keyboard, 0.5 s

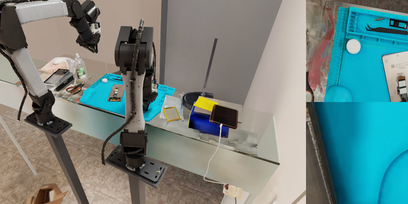R -33 572 708, -1 100 2, 90 2 -44, 8. L -291 368 915, 10 90 42, 97 0 -23, 13. Camera 591, 0 60 80, 100 -1 0

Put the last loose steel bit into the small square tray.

R> a1 w1 x8
